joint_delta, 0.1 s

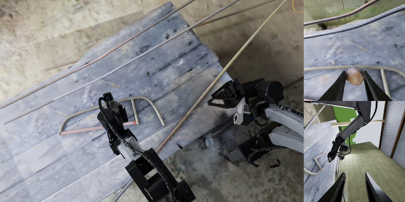R joints 2 63 16 76 -73 -55, 214 -62 283, 23 96 14, 10 -17 98, 44. L joints 6 101 42 21 16 13, 436 227 63, 78 -20 -59, -26 -97 -1, 41. Camera 64 263 1253, 25 -15 -96, -51 -86 0

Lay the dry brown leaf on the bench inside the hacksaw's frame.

L564493449556578555496
